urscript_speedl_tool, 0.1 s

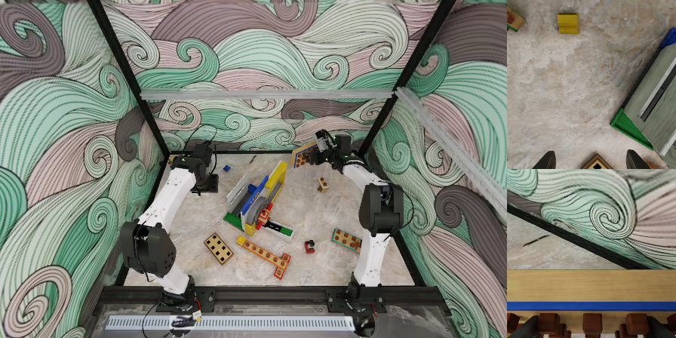R 273 701 703, -48 48 73, 85 4 53, 77. L -191 684 479, 0 94 34, 100 0 0, 52. Camera 876, -1 76 65, 100 1 0

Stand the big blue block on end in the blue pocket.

speedl(in_tool([0.010, -0.002, -0.005, 0.00, 0.00, 0.00]), a=5) # right
rq_move(159) # right
speedl(in_tool([0.000, 0.000, 0.000, 0.00, 0.00, 0.00]), a=5) # left
rq_move(114) # left
